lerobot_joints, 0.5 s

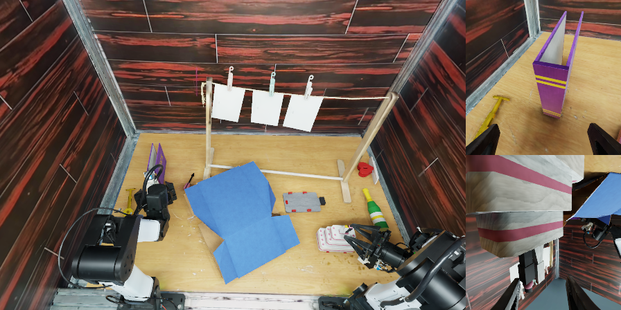R joints -53 86 36 -84 -70 46, 196 -309 146, 63 74 -25, -75 66 6, 50. L joints -1 91 23 41 -26 -8, 376 367 87, 82 41 -41, 42 -91 -7, 91. Camera -101 53 893, 63 2 -78, 3 -100 0
{"right_j1.pos": -52.5, "right_j2.pos": 86.3, "right_j3.pos": 36.2, "right_j4.pos": -84.2, "right_j5.pos": -70.4, "right_j6.pos": 46.4, "right_grip.pos": 55, "left_j1.pos": -0.9, "left_j2.pos": 90.5, "left_j3.pos": 22.8, "left_j4.pos": 41.0, "left_j5.pos": -25.9, "left_j6.pos": -8.2, "left_grip.pos": 100}

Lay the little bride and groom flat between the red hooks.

{"right_j1.pos": -47.0, "right_j2.pos": 79.6, "right_j3.pos": 32.7, "right_j4.pos": -64.0, "right_j5.pos": -74.0, "right_j6.pos": 65.1, "right_grip.pos": 54, "left_j1.pos": -0.9, "left_j2.pos": 90.5, "left_j3.pos": 22.8, "left_j4.pos": 41.0, "left_j5.pos": -25.9, "left_j6.pos": -8.2, "left_grip.pos": 100}
